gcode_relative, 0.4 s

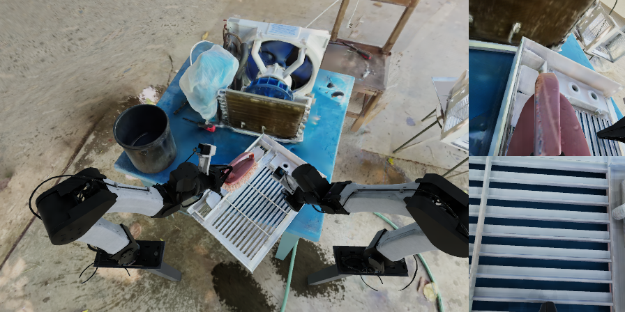R 218 -124 25, 39 44 -81, 80 -60 6, 0. L 257 72 121, 62 -72 -32, -54 -69 49, 13. Camera -133 31 872, 50 2 -86, 3 -100 -1

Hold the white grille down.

T1 G91 G1 X0.3 Y0.3 Z0.2 A-0.3 B0.2 C0.0 S0.0
T2 G91 G1 X-0.5 Y-0.6 Z-18.0 A-0.1 B-0.1 C-0.2 S0.0
